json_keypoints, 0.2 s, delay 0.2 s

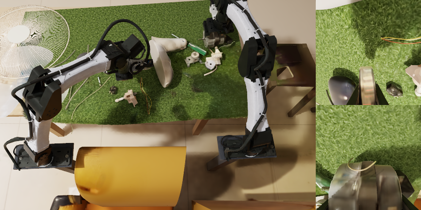R 500 -314 70, 14 1 -99, 12 -99 1, 75. L 328 75 86, 29 -4 -96, -95 -10 -29, 19. Camera -168 -25 1036, 34 -2 -94, -5 -100 1
{"right": {"points": [483.1, -314.7, 188.4, 494.7, -266.6, 69.2, 506.2, -360.8, 70.1]}, "left": {"points": [293.3, 80.5, 201.1, 310.1, 73.5, 80.9, 346.9, 77.4, 92.0]}}

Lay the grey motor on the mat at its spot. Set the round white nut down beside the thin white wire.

{"right": {"points": [398.5, -328.5, 281.8, 425.7, -300.9, 165.2, 442.1, -351.5, 169.3]}, "left": {"points": [160.2, 149.0, 195.4, 219.4, 154.4, 90.6, 235.8, 156.4, 101.9]}}
